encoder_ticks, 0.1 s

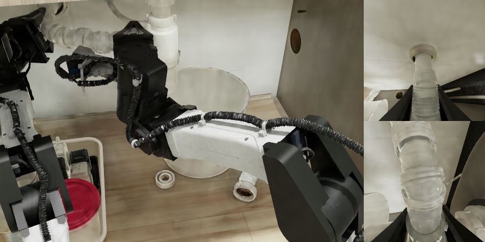R joints 36 106 83 33 41 -95, 501 61 407, 99 -9 13, -13 -1 99, 53. L joints 16 149 142 21 42 -109, 696 248 367, 87 -46 18, -7 23 97, 40. Camera -162 88 772, 74 -13 -65, -17 -98 0
2460,3254,2997,2421,2515,963,53,2226,3748,3665,2288,2531,806,40

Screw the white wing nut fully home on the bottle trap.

2463,3307,2922,2727,2504,833,11,2226,3748,3665,2288,2531,805,0
